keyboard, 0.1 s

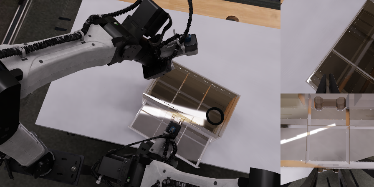R 55 685 73, 25 86 44, 86 0 -50, 36. L 82 590 289, 60 79 7, 11 1 -99, 6. Camera 709, 0 94 34, 100 0 0

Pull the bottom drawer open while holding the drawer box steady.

R> a2 s4 x3
